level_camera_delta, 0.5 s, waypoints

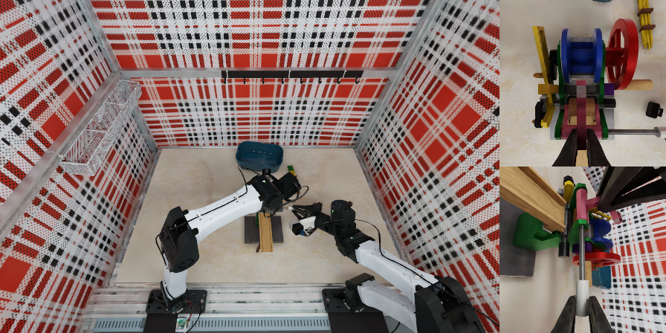R 173 738 402, -71 37 60, -2 -86 51, 12. L 57 708 412, -3 88 48, 100 1 3, 8. Camera 895, 0 77 64, 100 0 0

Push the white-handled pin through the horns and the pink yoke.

R488500500501500502490 L500500500500500500492
